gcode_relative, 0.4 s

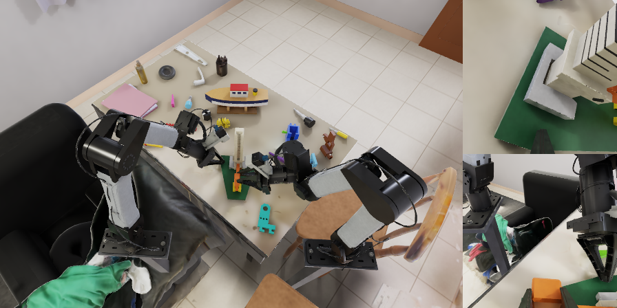R 194 -4 104, 1 97 -26, 100 -1 0, 23. L 293 66 25, -1 -77 -64, -87 -31 39, 0. Camera -189 0 857, 53 3 -85, 5 -100 -1

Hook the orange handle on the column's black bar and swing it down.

T1 G91 G1 X-3.8 Y-0.3 Z-5.0 A-0.1 B-3.6 C0.0 S0.0
T2 G91 G1 X-0.1 Y0.5 Z0.0
